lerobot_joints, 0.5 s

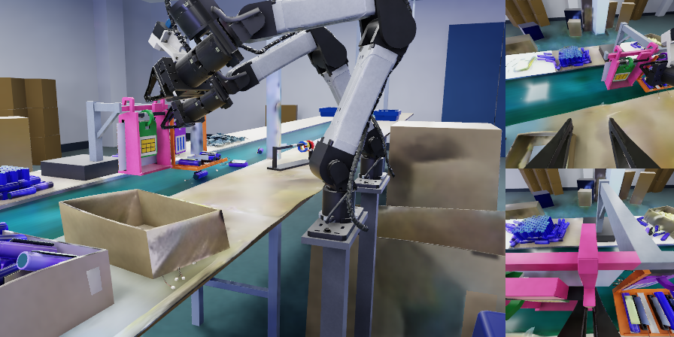R joints 40 119 91 -6 37 22, 498 65 169, 89 -3 -45, -4 -100 0, 8. L joints 32 68 56 -25 38 25, 340 313 248, 86 -19 -48, -21 -98 0, 51. Camera -165 1025 258, 39 -90 -18, -92 -39 0
{"right_j1.pos": 40.0, "right_j2.pos": 119.2, "right_j3.pos": 90.6, "right_j4.pos": -5.6, "right_j5.pos": 36.7, "right_j6.pos": 22.0, "right_grip.pos": 9, "left_j1.pos": 32.0, "left_j2.pos": 67.6, "left_j3.pos": 55.8, "left_j4.pos": -25.2, "left_j5.pos": 37.8, "left_j6.pos": 24.9, "left_grip.pos": 55}

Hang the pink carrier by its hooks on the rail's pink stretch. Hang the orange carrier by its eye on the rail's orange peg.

{"right_j1.pos": 39.9, "right_j2.pos": 119.9, "right_j3.pos": 88.3, "right_j4.pos": -2.3, "right_j5.pos": 35.6, "right_j6.pos": 21.7, "right_grip.pos": 0, "left_j1.pos": 32.0, "left_j2.pos": 67.6, "left_j3.pos": 55.8, "left_j4.pos": -25.2, "left_j5.pos": 37.8, "left_j6.pos": 24.9, "left_grip.pos": 56}
